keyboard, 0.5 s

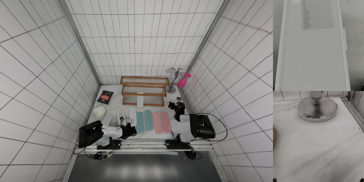R 419 799 509, 17 41 90, 98 1 -19, 93. L -134 875 293, -20 72 67, 96 1 27, 90. Camera 889, 0 76 65, 100 0 0

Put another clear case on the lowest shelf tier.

L> d2 f9 s4 i4 j1 x4
